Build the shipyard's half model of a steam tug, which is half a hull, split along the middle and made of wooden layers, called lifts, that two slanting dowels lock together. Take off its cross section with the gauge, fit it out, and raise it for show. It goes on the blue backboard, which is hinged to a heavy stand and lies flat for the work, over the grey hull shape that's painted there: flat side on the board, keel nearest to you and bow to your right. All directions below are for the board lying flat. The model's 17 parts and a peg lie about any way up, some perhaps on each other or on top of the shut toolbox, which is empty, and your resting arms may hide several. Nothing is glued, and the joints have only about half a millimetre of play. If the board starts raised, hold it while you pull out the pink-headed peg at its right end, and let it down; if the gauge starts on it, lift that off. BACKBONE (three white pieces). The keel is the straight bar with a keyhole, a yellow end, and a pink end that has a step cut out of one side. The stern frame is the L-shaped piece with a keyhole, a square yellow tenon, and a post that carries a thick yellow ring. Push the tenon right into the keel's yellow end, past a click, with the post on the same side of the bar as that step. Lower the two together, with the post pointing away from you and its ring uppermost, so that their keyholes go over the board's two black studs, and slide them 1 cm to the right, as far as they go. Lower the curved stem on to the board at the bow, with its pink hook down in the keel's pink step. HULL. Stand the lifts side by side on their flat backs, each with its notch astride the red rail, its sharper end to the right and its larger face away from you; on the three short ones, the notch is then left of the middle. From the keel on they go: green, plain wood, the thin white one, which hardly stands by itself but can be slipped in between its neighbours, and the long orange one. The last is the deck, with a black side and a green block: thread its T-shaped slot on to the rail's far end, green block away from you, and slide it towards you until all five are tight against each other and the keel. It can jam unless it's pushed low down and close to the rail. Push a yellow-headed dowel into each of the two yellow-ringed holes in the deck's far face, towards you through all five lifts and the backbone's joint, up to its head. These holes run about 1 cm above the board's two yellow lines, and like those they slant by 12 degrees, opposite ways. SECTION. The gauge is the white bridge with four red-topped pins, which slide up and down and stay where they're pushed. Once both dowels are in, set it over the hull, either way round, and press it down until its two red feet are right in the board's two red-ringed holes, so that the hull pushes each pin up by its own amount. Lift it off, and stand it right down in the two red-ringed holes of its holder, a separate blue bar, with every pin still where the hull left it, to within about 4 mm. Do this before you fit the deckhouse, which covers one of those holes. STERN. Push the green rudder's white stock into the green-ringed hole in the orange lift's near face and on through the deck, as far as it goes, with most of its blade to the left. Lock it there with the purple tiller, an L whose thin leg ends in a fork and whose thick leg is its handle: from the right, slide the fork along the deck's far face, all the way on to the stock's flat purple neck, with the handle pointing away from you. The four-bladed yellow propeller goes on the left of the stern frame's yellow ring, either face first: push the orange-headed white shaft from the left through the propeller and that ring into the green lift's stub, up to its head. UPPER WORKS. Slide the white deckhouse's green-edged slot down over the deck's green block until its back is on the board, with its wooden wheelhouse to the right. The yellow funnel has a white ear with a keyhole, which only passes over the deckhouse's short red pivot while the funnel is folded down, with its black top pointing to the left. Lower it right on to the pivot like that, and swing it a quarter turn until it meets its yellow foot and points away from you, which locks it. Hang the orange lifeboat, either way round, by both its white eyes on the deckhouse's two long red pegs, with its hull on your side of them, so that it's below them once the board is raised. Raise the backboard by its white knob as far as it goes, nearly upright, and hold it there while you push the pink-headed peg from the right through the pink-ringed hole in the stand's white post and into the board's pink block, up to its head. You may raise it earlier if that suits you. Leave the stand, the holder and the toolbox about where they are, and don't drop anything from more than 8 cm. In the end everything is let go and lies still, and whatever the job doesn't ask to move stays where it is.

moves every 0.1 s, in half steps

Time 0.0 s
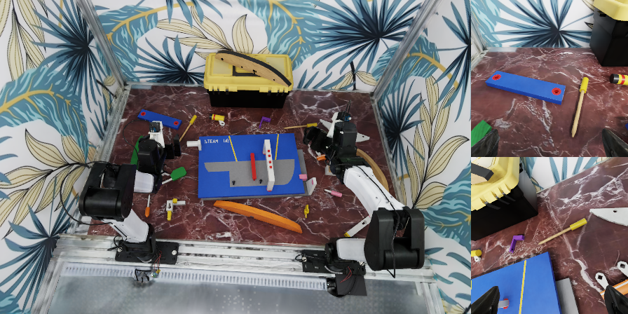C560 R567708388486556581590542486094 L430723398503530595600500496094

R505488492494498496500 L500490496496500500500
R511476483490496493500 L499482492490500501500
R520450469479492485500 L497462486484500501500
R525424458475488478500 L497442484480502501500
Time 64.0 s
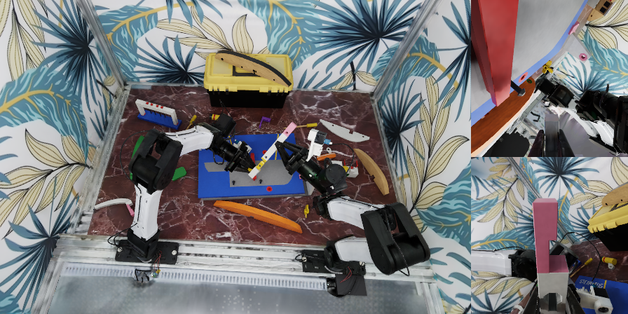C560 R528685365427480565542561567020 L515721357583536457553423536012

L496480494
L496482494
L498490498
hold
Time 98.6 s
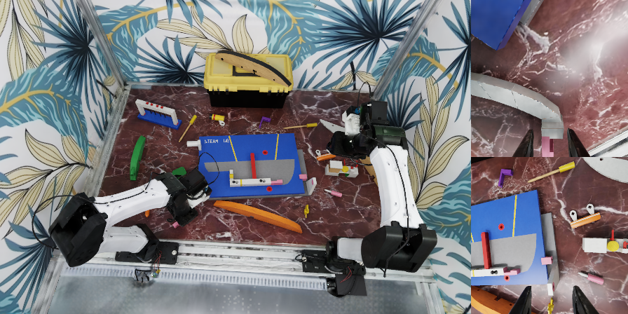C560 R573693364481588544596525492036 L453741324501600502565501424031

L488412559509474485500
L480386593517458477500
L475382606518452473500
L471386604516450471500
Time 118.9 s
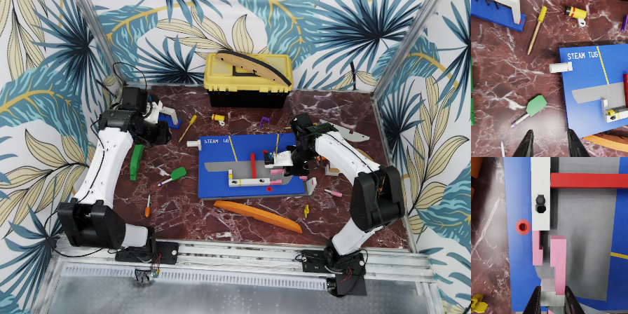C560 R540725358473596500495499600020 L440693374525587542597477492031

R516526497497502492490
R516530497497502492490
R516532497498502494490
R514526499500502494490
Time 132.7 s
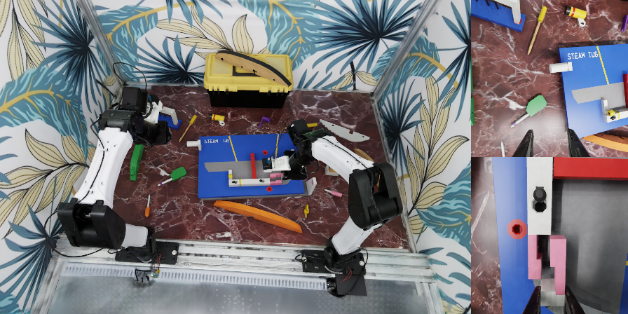C560 R540732358474597500494498600020 L440693374525587542597477492031

R486504495496500506490
R491504483492500505490
R494506472488500503490
R496508462486500503490
R499508452482500501490
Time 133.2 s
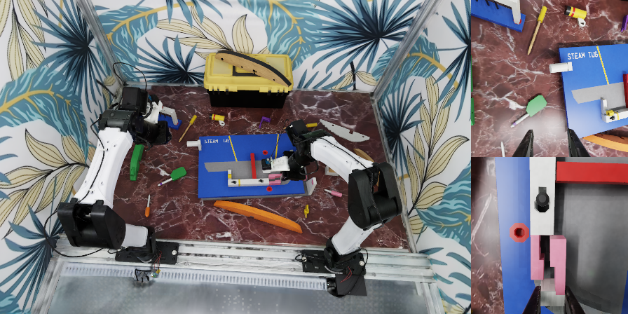C560 R539733357474597499493499600020 L440693374525587542597477492031

R501508446480500501490
R503504446480500501490
R501502454484500501490
R501502454484498501490
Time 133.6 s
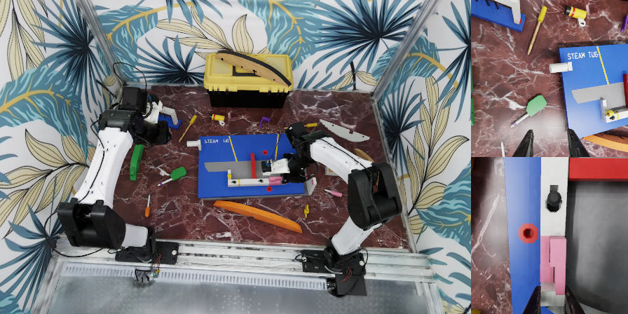C560 R539734355474597497494502600020 L440693374525587542597477492031

R501500456484498501490
R501500456484498501490
R511504455484500497490
R519510455484500493490
R521516461486500493490
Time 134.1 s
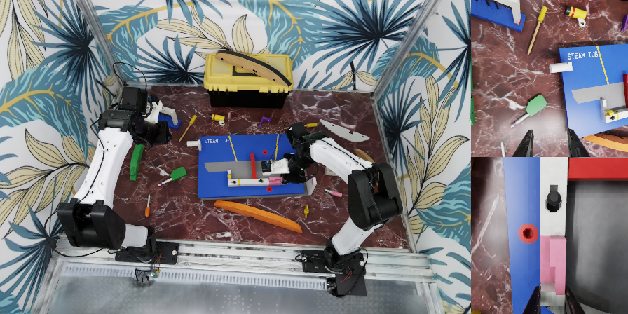C560 R539734355474596497495502600020 L440693374525587542597477492031

R524522466487500491490
R529530458483500487490
R535538450479500483490
R543532447479500479490
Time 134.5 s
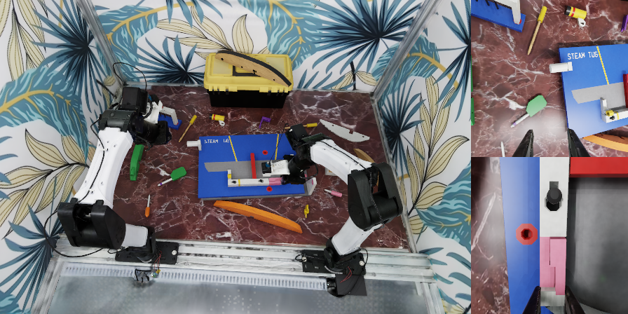C560 R540736355474596498495501600020 L440693374525587542597477492031

R549526447476500477490
R536520442475498482490
R524516434471496490490
R524516434471496490490
R526516436473496488490
R525514446477498489490
R523514456481498489490
R522512463485498491490
R520510469487500491490
R518510475489500491490
R519508481492500493490
R517508487493500492490
R515506491495500492490
R515506491495500492490
R517506491495500492490
R517506491495500492490
R517506491495500492490
R515506491495500492490
R515506491495500492490
R515506491496500494490
R515506491496500494490
R513506489496500494490
R511506489496500494490
R511506489496500494490
R511506489496500494490
R511506489496500494490
R509506489496500494490
R531512476491500485490
R552518465484502477490
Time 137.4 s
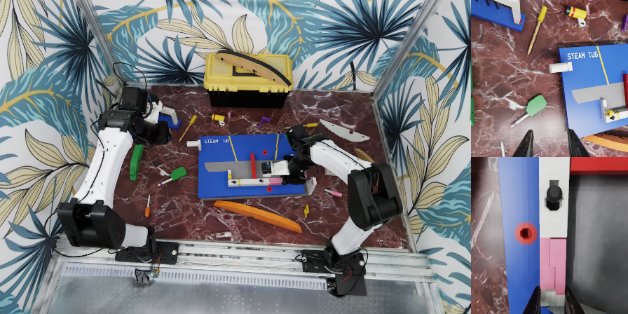C560 R540736355475597498495500600020 L440693374525587542597477492031

R573524451480502467490
R584528440475502462490
R580528439476502463490
R578528439476502463490
R578526441476502463490
R576526443476502463490
R578526443476502463490
R563522452480500471490
R549520459484500477490
R540516465487500481490
R538516465487500481490
R532514472489500485490
R527512476491500489490
R521510479493498490490
R517508483493498492490
R511508485496498494490
R507506490498498498490
R501504492
R501504492
R503504492
R503504492
R503504492
R503504492
R503504492
R503504492
R501504492
R503504492
R503504492498498500514 L500500500500500500505
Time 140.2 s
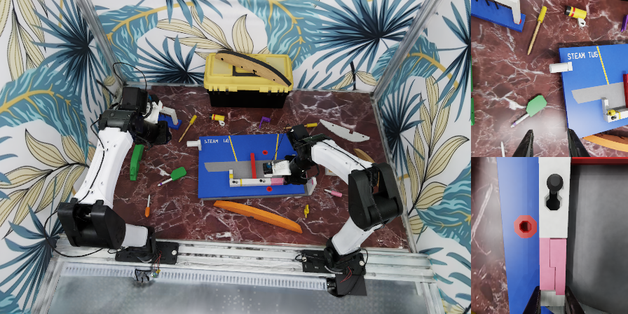C560 R541736355476597498495500600020 L440693374525587542597477492032

R503504492498500500506 L500500500498500500505
R501504492498500500505
hold
hold
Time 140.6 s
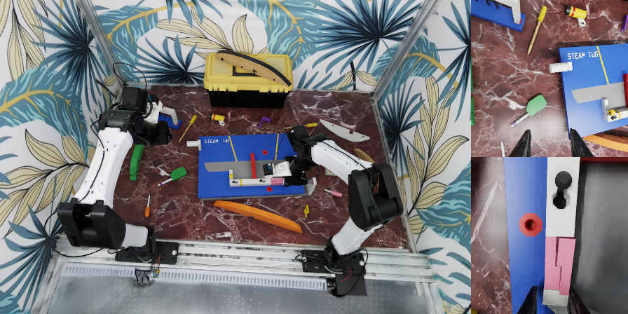C560 R542736354476597497493501600026 L440693374525587542597477492035

hold
hold
hold
hold
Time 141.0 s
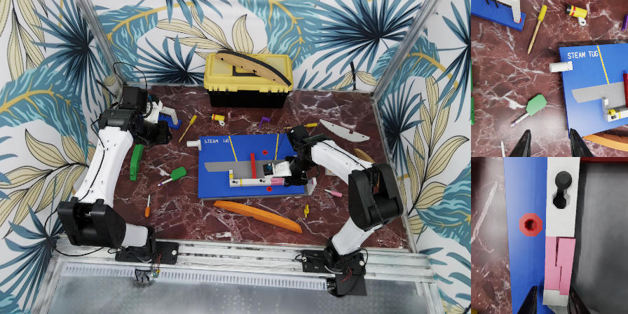C560 R542736354476597497493501600026 L440693374525587542597477492035

R502498500 L478518503498498504500
R502492500 L454538507495498508500
R504486500 L419572511489498517500
R506482500 L395602515483500523500
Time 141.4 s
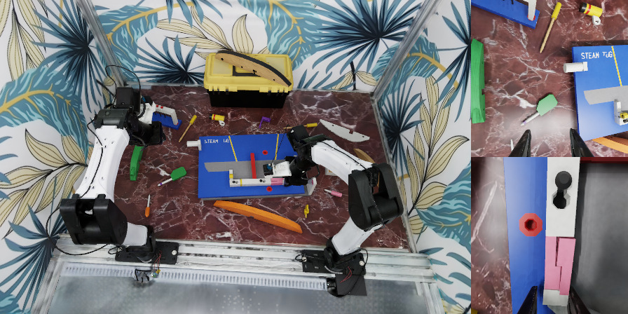C560 R542736354476597497493501600026 L432698375520590539598480496035

R506476500 L381616518482504527500
R508470499 L377614522484506529500
R508466499 L387600521488508527500
R506464500 L397590519490508527500
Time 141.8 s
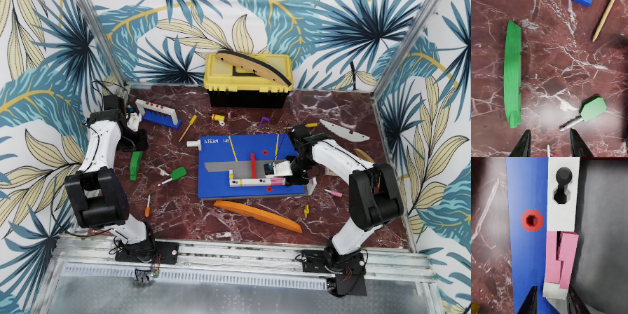C560 R543735354478597497494502600026 L413715378509595528600491500035

R518440505500524506500 L415574516493508522500
R527420510501546514500 L429564513493508520500
R529406520503568522500 L448546507495508516500
R521398545514582529500 L464536504497506512500
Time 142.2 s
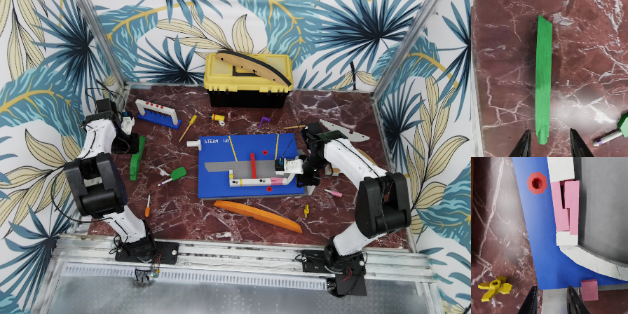C560 R553728351480598495516508598026 L403723380501597525600499498035

R512402555518590533500 L480522499499504508500
R508404560518594535500 L488516497
R508402562520596537500 L493516492
R510398567522596537500 L495518492
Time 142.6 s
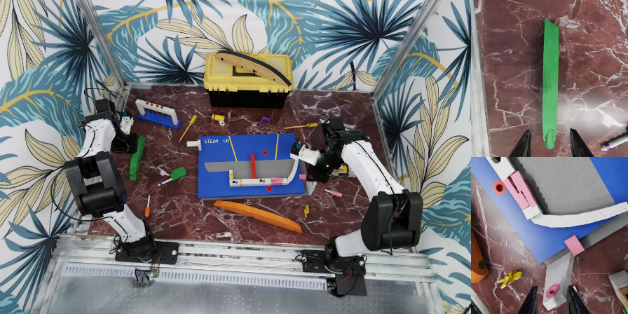C560 R560719352476597506558509581026 L401724381499597526600501497035

R512396567524598537500 L497518490
R514394569524598537500 L497518490
R518394569526596534500 L497514492
R521392571526596534500 L498508496
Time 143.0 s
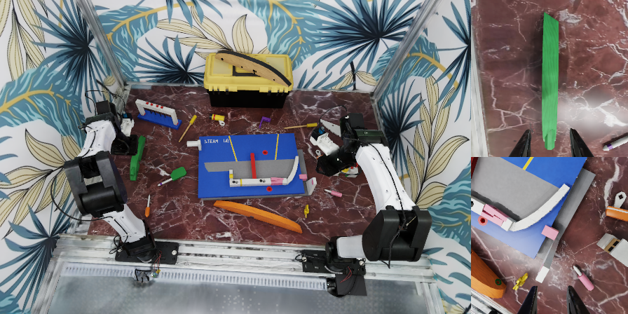C560 R567710354477595519588513545026 L401726380500597525600501497035

R520396569528590532500
R520400567528584528500
R516408565530570524500
R512414563529560520500
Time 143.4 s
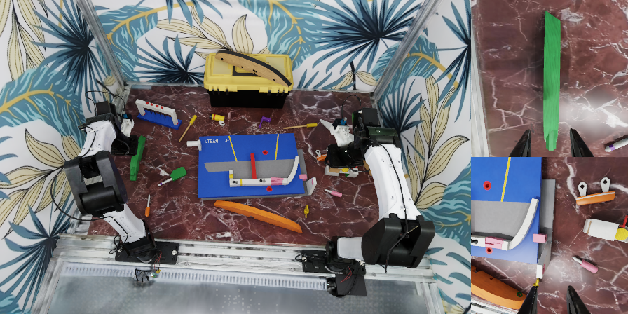C560 R572702357480594527598518507026 L401726380499597524600502497035

R506424560531544518500
R502430558531534514500
R498436556533522512500
R494440557535512510500
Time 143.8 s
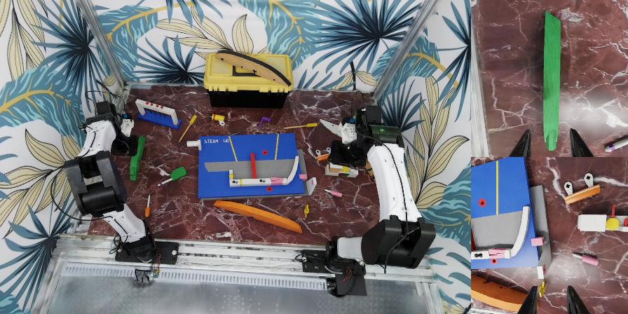C560 R574700357483594529598520492026 L401726380499597524600502497035

R492442557535506510500
R492442557535504508500
R490442557537504508500
R490442557537502508500
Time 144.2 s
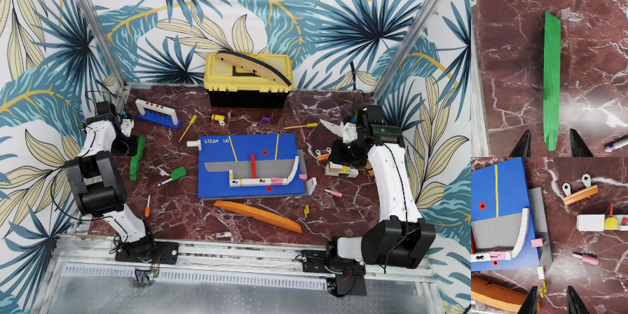C560 R574699358483594531597521489026 L401726380499597524600502497035

R490446555535500508500
R491458549528500506500
R492474539520498505500
R496488528514500503500
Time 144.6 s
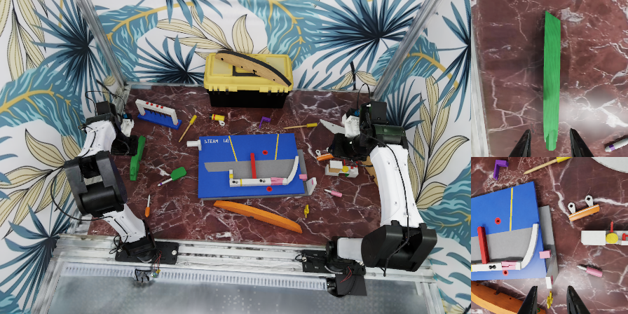C560 R573694362481589540597525491026 L401726380499597524600502497035

R499492520510500501500
R501496512
R502500504
hold
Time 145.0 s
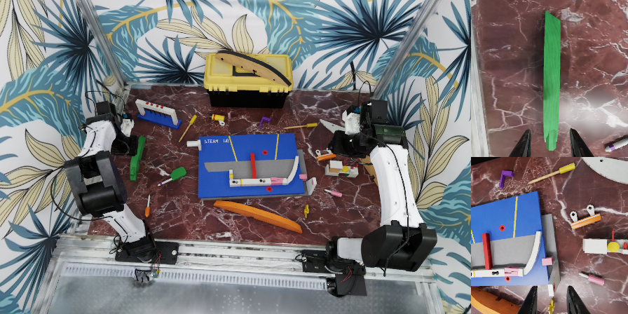C560 R573693365480587544596526492026 L401726380499597524600502497035

R500504498
R500504496
R502506496
R502506496
R502506496
R500504496
R500504496
hold
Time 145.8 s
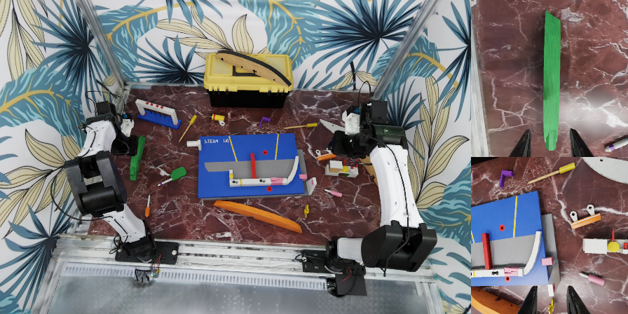C560 R573693364480588544596526492026 L401726380499597524600502497035

hold
hold
hold
L500522504502500498500
L501540508504502498500
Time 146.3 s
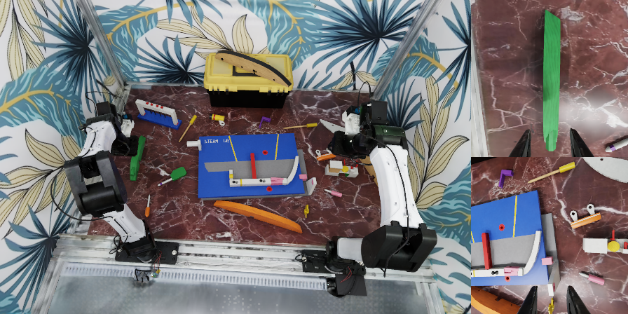C560 R573693364480588544596526492026 L401727380499597524600502497035

L501550514506502498500
L499544522508502497500
L500534528510502497500
L500526528512502497500
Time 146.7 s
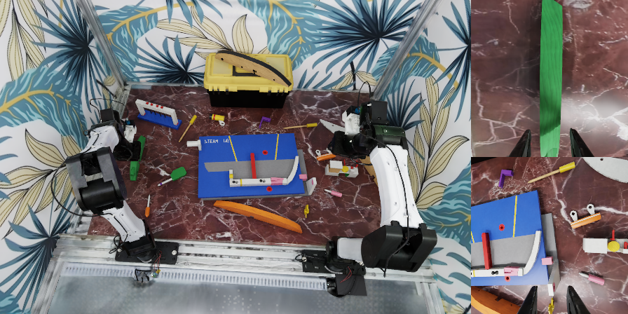C560 R573693364480588544596526492026 L401735380500597524600501497035

L502520524510502497500
L501518522508502497500
L501516522506502498500
L503518520506502498500
